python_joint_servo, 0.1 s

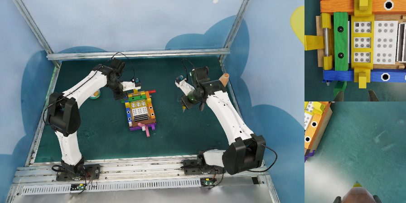R joints 12 71 66 -60 -8 -21, 273 -224 199, 37 22 -90, 56 -83 3, 33. L joints -28 111 94 -59 14 50, 356 73 135, 10 -32 -94, -98 -19 -4, 27. Camera -196 -40 946, 54 -3 -84, -5 -100 0
right.servo_j([0.213, 1.240, 1.153, -1.055, -0.141, -0.362])
right.gripper.move(0.033)
left.servo_j([-0.483, 1.930, 1.645, -1.036, 0.242, 0.873])
left.gripper.move(0.027)

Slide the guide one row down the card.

right.servo_j([0.201, 1.246, 1.122, -1.038, -0.176, -0.378])
right.gripper.move(0.022)
left.servo_j([-0.489, 1.958, 1.651, -1.102, 0.209, 0.884])
